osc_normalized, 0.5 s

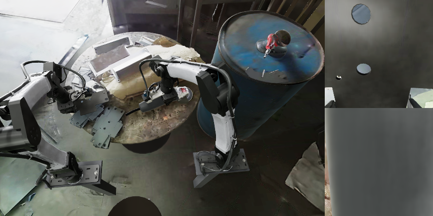R 320 -92 49, 1 8 -100, 94 34 4, 51. L 309 340 80, 18 0 -98, -95 -24 -17, 65. Camera -178 -44 848, 49 -3 -87, -8 -100 -1

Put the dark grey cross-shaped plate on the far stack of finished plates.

[-0.044, -0.017, -0.125, -0.053, 0.075, 0.000, 0.76, 0.016, 0.028, -0.161, 0.012, 0.130, 0.014, 0.48]
